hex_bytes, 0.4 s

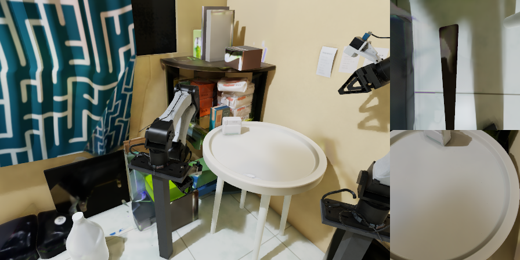R 450 204 652, -47 68 57, 78 2 62, 60. L -40 747 814, 21 97 15, 57 0 -82, 45. Camera 987, 0 47 88, 100 -1 0

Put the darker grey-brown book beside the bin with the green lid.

8008008008008008005C180A7D19B18028067F9843
